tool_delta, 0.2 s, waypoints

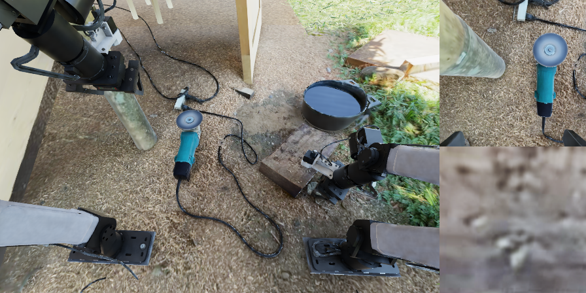R 309 561 263, -21 95 22, 66 -3 75, 71. L -236 253 363, 2 88 47, 100 1 -6, 92. Camera 586, -2 79 61, 100 2 0

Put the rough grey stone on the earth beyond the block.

R496489509504500501470 L500500500
